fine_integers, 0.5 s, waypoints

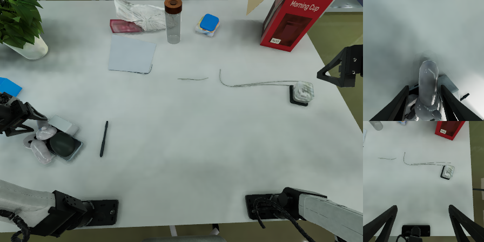R 277 -351 317, 51 -1 -86, 1 -100 2, 94. L 298 535 44, 11 -17 -98, 62 -76 21, 59. Camera 67 10 559, 40 -3 -91, -3 -100 1
27748,-35084,31682,30157,289,8275,9400,29837,53529,4403,27686,9828,745,5908

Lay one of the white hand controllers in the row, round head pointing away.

27745,-35076,31696,30158,289,8283,9400,30341,53004,3092,27762,9749,918,5868
